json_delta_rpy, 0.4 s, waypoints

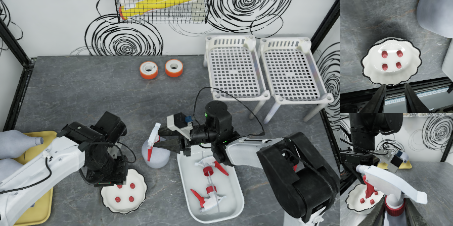R 320 30 148, -8 99 -10, 100 8 -1, 31. L 212 139 105, -11 -18 -98, 2 -98 18, 32. Camera 6 1 845, 50 -1 -87, -2 -100 0

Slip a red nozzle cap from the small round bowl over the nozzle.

{"right": {"grip": 0.28}, "left": {"position": {"x": -22.6, "y": 14.3, "z": -11.4}, "rotation": {"roll": 9.9, "pitch": 10.1, "yaw": 8.6}, "grip": 0.34}}
